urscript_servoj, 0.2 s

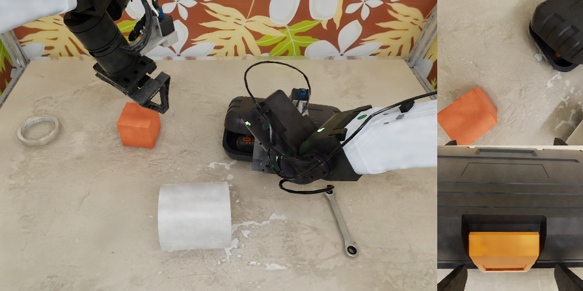R joints 44 96 51 -15 35 44, 333 -119 69, 68 -14 -72, -17 -98 2, 85. L joints -16 111 101 -64 14 26, 404 147 152, 17 -29 -94, -70 -71 9, 92. Camera -53 28 542, 65 -2 -76, -2 -100 1
servoj([0.7610, 1.6835, 0.8876, -0.2621, 0.6060, 0.7638]) # right
rq_move(23) # right
servoj([-0.2789, 1.9449, 1.7558, -1.1154, 0.2371, 0.4555]) # left
rq_move(4) # left

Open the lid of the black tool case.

servoj([0.8171, 1.7152, 0.7790, 0.0997, 0.8268, 0.7018]) # right
rq_move(22) # right
rq_move(1) # left
